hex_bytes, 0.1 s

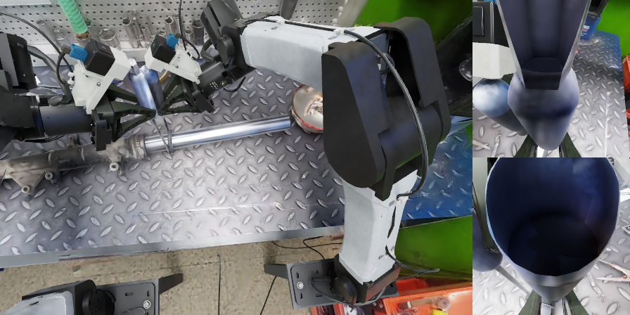R -122 433 283, -85 41 -33, -29 16 94, 22. L -134 375 237, 81 43 39, 47 -10 -88, 21. Camera 552, 4 93 38, 100 -5 0

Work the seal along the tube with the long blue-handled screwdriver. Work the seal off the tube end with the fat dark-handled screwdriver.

7FD8007F9800800800FFF7FB800806800800800FFF
